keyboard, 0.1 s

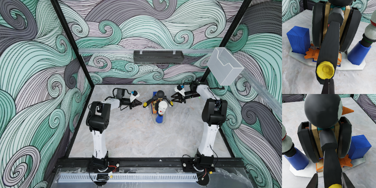R 255 708 571, -89 44 7, 10 5 99, 32. L -2 756 554, 93 35 15, 21 -15 -97, 0. Camera 869, 0 75 66, 100 0 0

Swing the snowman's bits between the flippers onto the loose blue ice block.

R> d8 f7 e4 j2 x14 L> d5 f2 w2 e1
